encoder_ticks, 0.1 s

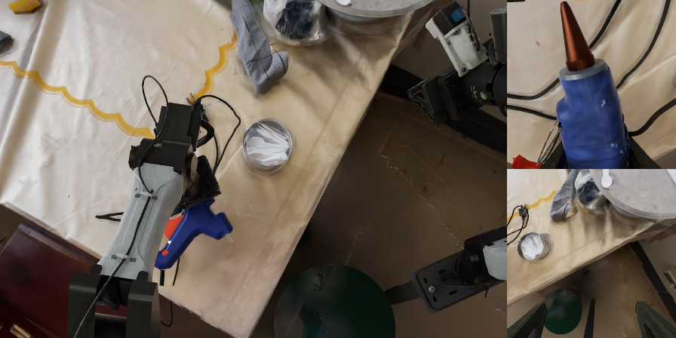R joints -4 67 77 -66 -11 -11, 281 -299 273, 55 15 -82, 20 -98 -5, 87. L joints -31 111 83 -57 5 -33, 316 102 66, 2 -11 -99, 2 -99 11, 50. Camera 42 103 1055, 27 -11 -96, -39 -92 0
2000,2814,2925,1291,1923,1920,87,1690,3316,2988,1401,2101,1677,50

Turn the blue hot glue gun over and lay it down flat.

2054,2757,2832,1376,1866,1932,86,1716,3240,2962,1427,2179,1733,8
